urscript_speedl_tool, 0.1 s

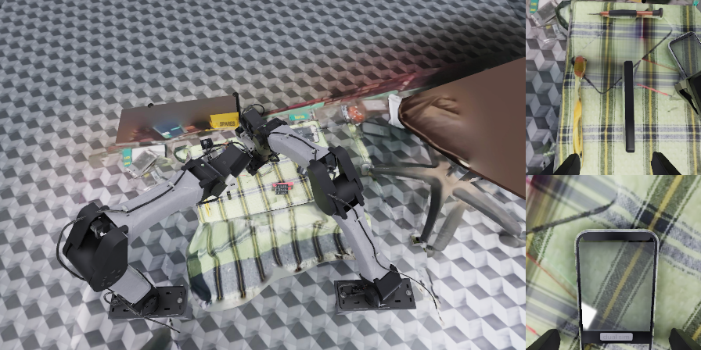R -34 936 535, -17 97 19, 74 0 68, 84. L -146 822 413, -14 85 50, 96 -1 28, 55. Camera 950, -2 89 46, 100 2 0

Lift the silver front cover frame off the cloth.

speedl(in_tool([0.000, 0.000, 0.000, 0.00, 0.00, 0.00]), a=5) # right
rq_move(32) # right
speedl(in_tool([0.000, 0.000, 0.000, 0.00, 0.00, 0.00]), a=5) # left
rq_move(101) # left
